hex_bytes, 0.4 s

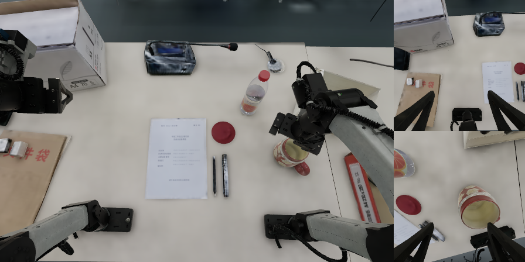R 280 604 190, 4 100 3, 88 -2 -48, 93. L -340 405 232, 1 88 48, 100 1 -4, 94. Camera 728, 0 94 34, 100 0 0

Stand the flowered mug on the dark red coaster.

8218B58287F97D280F000800800800800800800000
